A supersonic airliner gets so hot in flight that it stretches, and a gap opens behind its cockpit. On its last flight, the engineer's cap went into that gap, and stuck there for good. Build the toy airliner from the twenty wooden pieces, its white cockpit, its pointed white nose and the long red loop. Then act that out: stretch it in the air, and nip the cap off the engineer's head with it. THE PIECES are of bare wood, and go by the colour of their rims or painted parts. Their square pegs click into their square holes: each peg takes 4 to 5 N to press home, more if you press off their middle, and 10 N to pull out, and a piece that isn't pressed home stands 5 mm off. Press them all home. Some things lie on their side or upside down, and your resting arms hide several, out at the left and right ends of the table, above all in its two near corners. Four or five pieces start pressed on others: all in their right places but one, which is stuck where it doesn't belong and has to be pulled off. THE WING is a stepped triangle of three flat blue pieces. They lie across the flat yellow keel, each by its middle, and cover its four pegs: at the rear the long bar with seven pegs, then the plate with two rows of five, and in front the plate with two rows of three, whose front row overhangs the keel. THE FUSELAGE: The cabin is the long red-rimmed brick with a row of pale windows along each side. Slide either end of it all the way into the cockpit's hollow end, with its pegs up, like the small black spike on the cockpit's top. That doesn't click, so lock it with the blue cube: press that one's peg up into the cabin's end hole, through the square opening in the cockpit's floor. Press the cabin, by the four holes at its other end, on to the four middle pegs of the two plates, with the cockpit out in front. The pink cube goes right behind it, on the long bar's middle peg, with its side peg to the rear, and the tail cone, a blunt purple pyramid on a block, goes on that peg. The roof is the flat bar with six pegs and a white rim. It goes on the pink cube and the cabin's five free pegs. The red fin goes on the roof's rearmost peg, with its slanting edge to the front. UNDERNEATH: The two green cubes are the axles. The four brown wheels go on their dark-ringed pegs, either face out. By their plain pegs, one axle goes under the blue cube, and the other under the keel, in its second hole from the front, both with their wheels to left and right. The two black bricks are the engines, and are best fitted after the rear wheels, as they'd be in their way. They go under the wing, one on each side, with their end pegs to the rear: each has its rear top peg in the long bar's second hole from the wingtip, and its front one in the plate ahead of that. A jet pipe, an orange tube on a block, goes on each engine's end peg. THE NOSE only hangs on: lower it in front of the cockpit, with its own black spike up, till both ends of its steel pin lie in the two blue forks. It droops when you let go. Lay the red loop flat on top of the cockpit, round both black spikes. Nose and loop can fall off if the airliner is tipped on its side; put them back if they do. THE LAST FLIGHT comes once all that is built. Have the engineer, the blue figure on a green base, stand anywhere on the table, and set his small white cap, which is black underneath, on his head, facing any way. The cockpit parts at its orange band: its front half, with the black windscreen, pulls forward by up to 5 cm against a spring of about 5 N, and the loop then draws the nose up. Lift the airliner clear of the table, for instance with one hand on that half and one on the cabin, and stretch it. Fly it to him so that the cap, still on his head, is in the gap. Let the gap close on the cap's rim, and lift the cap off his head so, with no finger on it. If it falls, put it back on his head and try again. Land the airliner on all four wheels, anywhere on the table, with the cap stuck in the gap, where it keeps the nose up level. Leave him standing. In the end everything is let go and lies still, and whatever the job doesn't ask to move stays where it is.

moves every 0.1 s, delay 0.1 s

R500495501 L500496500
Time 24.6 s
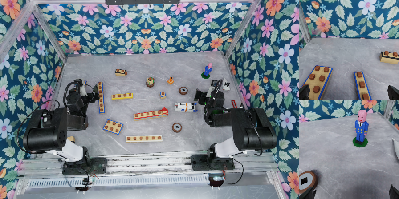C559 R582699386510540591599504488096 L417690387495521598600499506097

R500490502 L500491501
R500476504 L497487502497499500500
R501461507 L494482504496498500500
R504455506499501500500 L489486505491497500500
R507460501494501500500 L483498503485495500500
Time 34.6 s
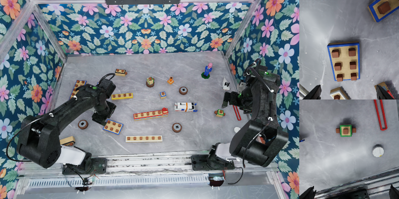C559 R601679345503600506595499468096 L450700341502600504540496592068

L506517493497493503500
L503515493497494503500
L501515492497496502500
L500516491496497501500
L500516492496498501500
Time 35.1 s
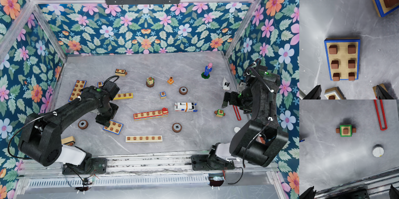C559 R601679345503600506595499468096 L452702341502600504535496594068

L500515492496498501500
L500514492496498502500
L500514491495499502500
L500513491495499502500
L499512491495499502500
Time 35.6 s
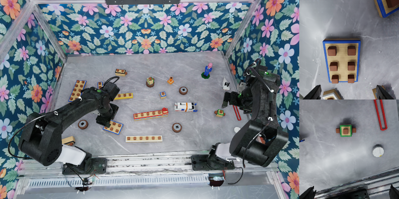C559 R601679345503600506595499468096 L452704341502600505533495594068

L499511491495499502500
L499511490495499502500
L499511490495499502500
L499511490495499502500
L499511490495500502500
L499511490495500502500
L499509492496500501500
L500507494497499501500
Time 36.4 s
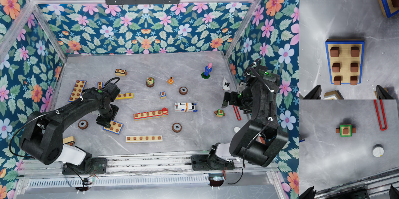C559 R601679345503600506595499468096 L452705340501600503533497594068

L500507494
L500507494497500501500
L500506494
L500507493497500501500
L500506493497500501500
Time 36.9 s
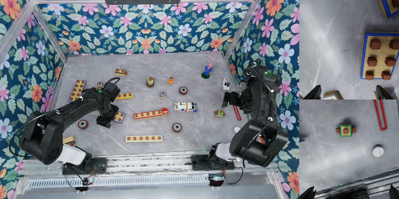C559 R601679345503600506595499468096 L452705341501600503533497594068

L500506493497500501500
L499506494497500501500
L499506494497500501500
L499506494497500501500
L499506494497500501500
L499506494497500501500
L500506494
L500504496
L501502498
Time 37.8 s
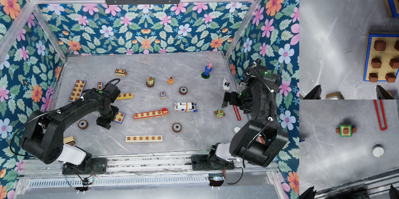C559 R601679345503600506595499468096 L452706339500600501533499594068

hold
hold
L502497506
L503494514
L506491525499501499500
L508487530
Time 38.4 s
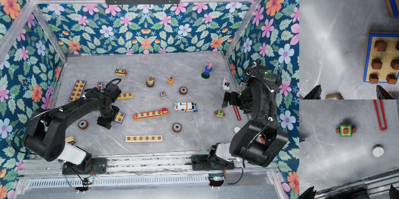C559 R601679345503600506595499468096 L453707341500600500533500594068

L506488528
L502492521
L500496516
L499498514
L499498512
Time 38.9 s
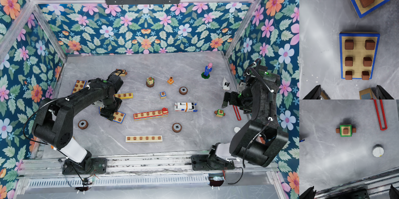C559 R601679345503600506595499468096 L455705351501600500534500594068

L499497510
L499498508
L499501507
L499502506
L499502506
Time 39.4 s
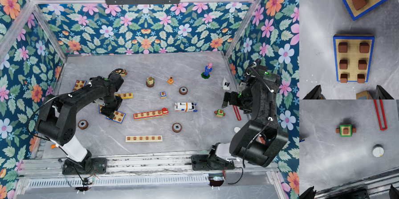C559 R601679345503600506595499468096 L455706353500600499534501594068

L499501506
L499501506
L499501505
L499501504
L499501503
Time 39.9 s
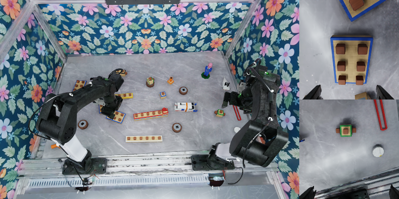C559 R601679345503600506595499468096 L456707354501600499534501594068

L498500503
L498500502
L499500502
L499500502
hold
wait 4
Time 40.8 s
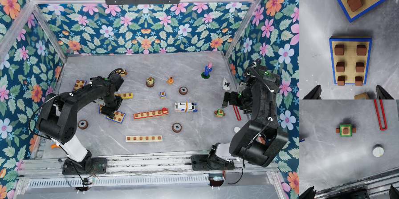C559 R601679345503600506595499468096 L455707354501600499534500594068

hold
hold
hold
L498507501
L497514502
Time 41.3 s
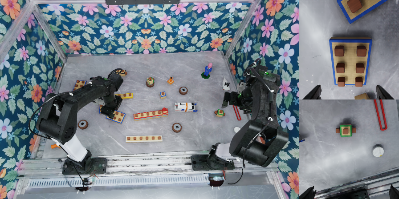C559 R601679345503600506595499468096 L455707354501600499535500594068

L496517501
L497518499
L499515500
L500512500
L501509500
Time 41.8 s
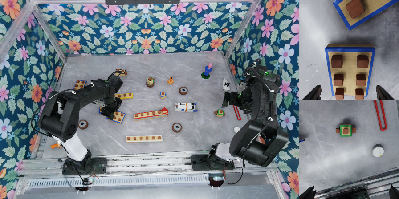C559 R601679345503600506595499468096 L454712355501600499535501594068

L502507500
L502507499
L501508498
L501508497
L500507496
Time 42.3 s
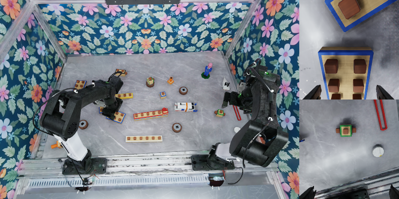C559 R601679345503600506595499468096 L455715356501600500535500594068

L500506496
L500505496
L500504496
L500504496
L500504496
